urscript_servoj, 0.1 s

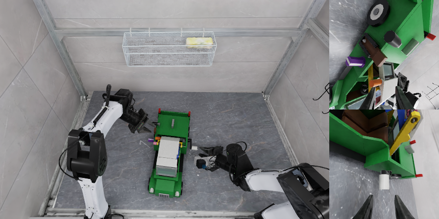R joints 26 85 17 41 -18 -70, 298 -103 89, 63 65 -42, 61 -8 79, 33. L joints -10 112 93 -61 41 -47, 384 130 157, 1 -68 -74, 55 -61 57, 31. Camera -111 65 899, 63 0 -78, 0 -100 0
servoj([0.4470, 1.4791, 0.3054, 0.7216, -0.3220, -1.2137]) # right
rq_move(166) # right
servoj([-0.1711, 1.9495, 1.6242, -1.0662, 0.7148, -0.8218]) # left
rq_move(171) # left

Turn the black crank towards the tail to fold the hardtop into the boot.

servoj([0.4329, 1.4759, 0.3222, 0.6787, -0.3449, -1.1989]) # right
servoj([-0.1146, 1.9514, 1.5425, -0.8421, 0.8426, -1.0474]) # left
rq_move(168) # left
